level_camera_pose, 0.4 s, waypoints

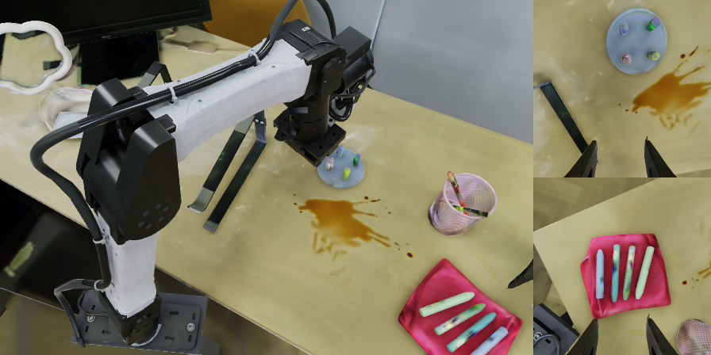R 351 562 113, -48 85 -23, -55 -9 83, 41. L 50 561 361, 6 100 7, 71 1 -71, 41. Camera 695, -4 87 49, 100 4 0
R588641278452585477445491583041 L513640340506600507571501429041

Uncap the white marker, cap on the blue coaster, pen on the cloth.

done
